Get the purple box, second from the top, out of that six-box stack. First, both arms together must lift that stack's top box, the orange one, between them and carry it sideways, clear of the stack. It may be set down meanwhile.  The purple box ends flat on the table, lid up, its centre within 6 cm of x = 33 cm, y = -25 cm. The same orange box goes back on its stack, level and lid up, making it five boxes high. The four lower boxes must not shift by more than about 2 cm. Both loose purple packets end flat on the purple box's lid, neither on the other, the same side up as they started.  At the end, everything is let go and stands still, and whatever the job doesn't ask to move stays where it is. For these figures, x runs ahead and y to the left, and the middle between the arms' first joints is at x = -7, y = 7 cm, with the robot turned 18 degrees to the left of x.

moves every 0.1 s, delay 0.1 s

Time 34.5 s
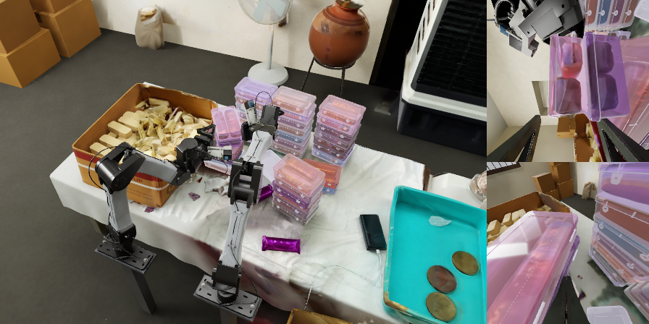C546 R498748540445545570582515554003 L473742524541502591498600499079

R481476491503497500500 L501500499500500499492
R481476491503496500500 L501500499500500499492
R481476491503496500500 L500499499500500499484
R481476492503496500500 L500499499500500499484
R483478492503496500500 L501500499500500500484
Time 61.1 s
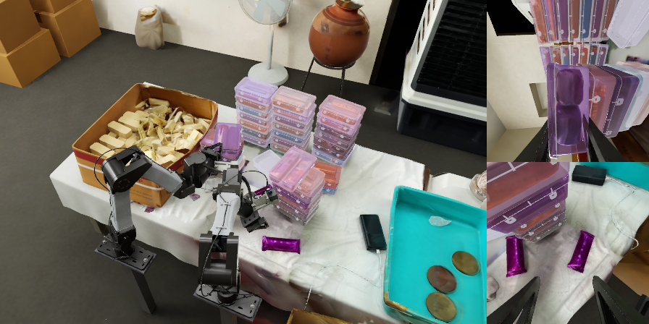C546 R519764439561577519524505403075 L479750513541506591494600496041

R526533482496521497500 L499472499504500495490
R519526484496515497500 L499473498504501494490
R515523485497512497500 L499475498504501494490
R512520487498509497500 L499475498504501494490
R511520487497508498500 L499476499504500494490
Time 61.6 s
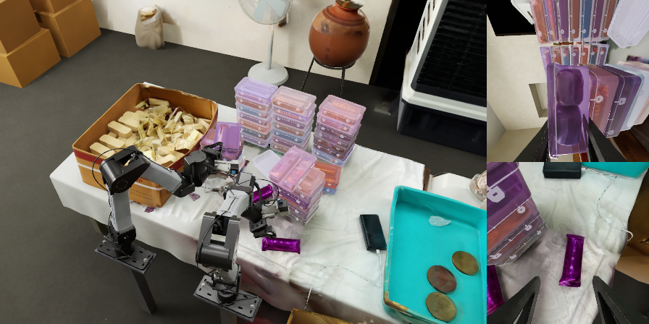C546 R527773437563577504504503400075 L480749513540507591494600496041

R509518487496507498500 L499479499503500495490
R507515488496505498500 L499486500502500497490
R505514488497504498500 L500493499
R505514489497503498500
R505515489497503498500
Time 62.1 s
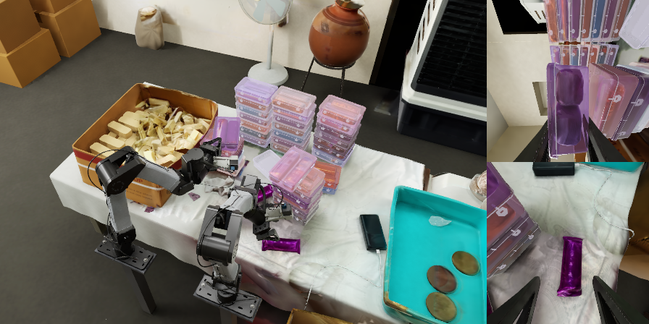C546 R531778436564577500497502400075 L479743513541502591498600499041

R504516488496502498500
R503515488496502498500
R502512488496501498500
R501509489496501498500
R501507489496501498500
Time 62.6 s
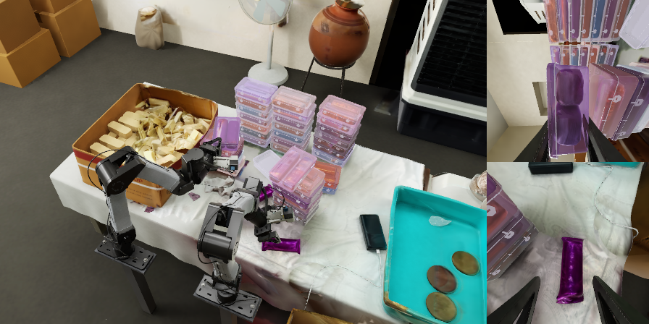C546 R532781436564577499495502400075 L479743513541502591498600499041

R501507489496501498500
R501507490496501498500
R501507490496501498500
R501505491497501498500
R501502494
R501500498
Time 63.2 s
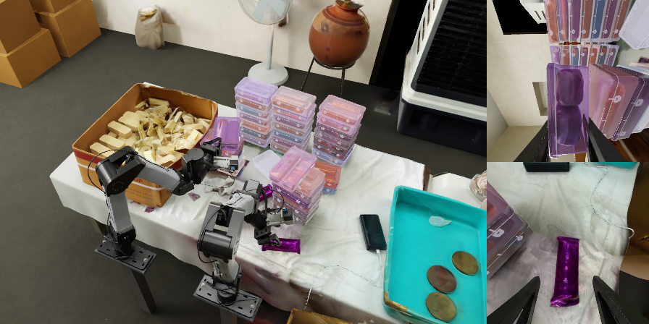C546 R532783433564576496495499400075 L479743513541502591498600499041

hold
hold
hold
hold
R500508501
R501516501
